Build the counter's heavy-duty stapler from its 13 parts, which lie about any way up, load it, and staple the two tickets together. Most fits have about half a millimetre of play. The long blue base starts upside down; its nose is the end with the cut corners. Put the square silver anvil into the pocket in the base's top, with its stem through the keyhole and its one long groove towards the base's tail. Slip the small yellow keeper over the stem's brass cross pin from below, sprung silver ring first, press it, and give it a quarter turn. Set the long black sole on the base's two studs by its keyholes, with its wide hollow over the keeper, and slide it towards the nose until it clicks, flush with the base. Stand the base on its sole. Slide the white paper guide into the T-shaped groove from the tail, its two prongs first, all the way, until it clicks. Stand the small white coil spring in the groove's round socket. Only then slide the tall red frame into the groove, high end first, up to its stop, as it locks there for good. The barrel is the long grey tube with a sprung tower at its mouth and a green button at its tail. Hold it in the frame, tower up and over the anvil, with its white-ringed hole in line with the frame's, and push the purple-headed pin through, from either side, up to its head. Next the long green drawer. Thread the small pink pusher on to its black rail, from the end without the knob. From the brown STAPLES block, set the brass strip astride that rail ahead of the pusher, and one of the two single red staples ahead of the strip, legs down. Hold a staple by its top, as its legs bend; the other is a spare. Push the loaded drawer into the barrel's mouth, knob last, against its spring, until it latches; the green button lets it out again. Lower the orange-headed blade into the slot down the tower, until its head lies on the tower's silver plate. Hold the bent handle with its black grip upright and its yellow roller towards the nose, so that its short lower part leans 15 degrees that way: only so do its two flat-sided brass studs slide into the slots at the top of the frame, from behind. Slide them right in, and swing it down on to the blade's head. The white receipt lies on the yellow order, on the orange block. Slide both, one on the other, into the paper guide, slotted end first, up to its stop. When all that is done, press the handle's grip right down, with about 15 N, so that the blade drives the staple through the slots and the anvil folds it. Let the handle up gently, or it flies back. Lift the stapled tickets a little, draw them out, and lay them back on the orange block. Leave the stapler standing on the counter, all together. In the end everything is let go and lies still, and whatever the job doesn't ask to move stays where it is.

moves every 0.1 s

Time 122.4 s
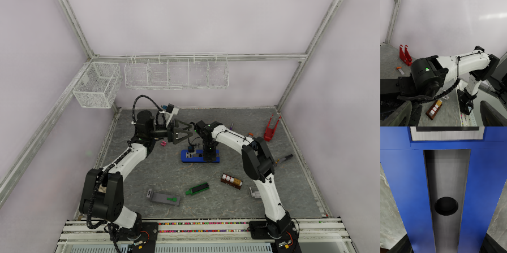C551 R524718371501600501500499600073 L501643363600501504504451413085

R500501501500499500517
hold
hold
hold
R502492498499501499500
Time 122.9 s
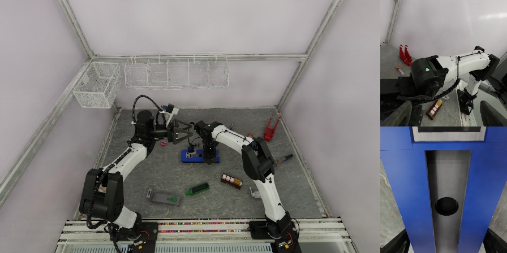C551 R524718371501600501499499600089 L501643363600501504504451413085

R504482495498501498500
R503474495498502499500
R505471493498503498500
R510472490499509499500
R515472488499514500500
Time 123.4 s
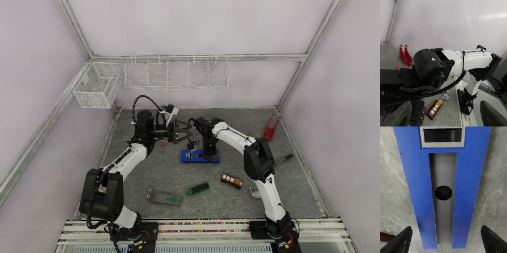C551 R524710371501600501501499600089 L501643363600501504504451413085

R522474483500521501500
R527478478500526501500
R532485472499529500500
R534488473499531500500
R536491473500531501500
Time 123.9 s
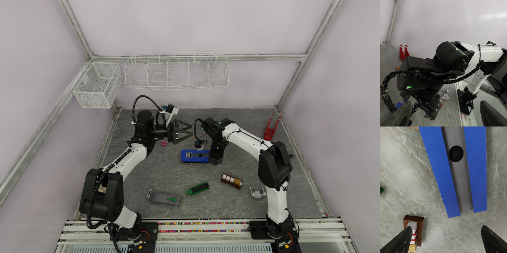C551 R533702361501600501528499596089 L501643363600501504504451413085

R537493472500531501500
R527495480500524501500
R526496481500523501500
R527499478500524501500
R527502477499521500500
